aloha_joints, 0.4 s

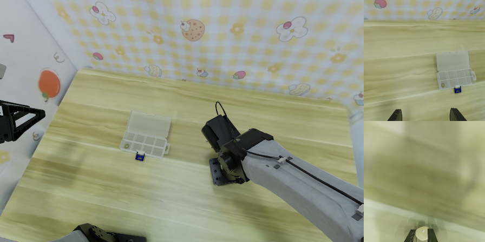R joints 37 96 53 -47 0 22, 216 -71 15, 0 0 -100, 26 -97 0, 13. L joints 52 85 85 -81 43 57, 260 371 253, 62 -33 -72, -25 -94 22, 49. Camera 101 11 615, 41 10 -91, 11 -99 -6
[0.901, 1.477, 1.488, -1.413, 0.758, 1.001, 0.53, 0.642, 1.682, 0.923, -0.813, 0.007, 0.382, 0.14]

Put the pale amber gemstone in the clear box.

[0.901, 1.477, 1.488, -1.413, 0.758, 1.001, 0.52, 0.671, 1.680, 1.067, -0.976, 0.001, 0.414, 0.00]
